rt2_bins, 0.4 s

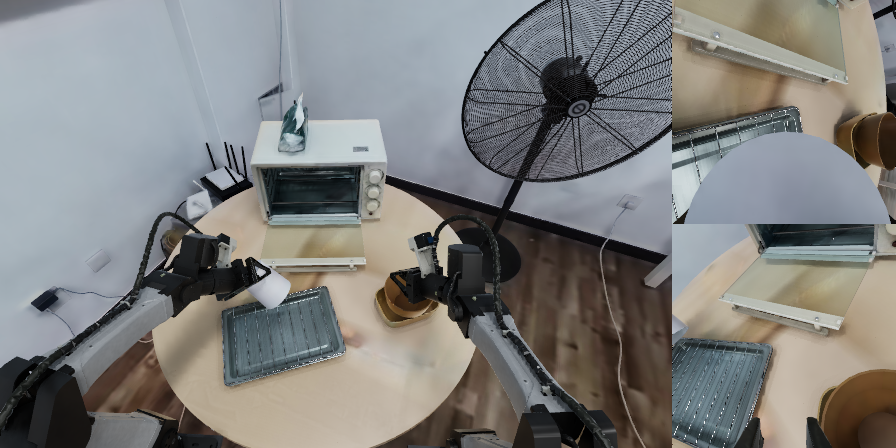R 346 -186 219, 61 62 -49, 52 -78 -35, 26. L 345 163 190, 55 -51 -66, 6 -77 64, 78. Camera -122 -64 873, 70 4 -72, 5 -100 -1

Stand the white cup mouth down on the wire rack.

0 138 97 125 105 175 97 172 120 159 121 185 117 122 73
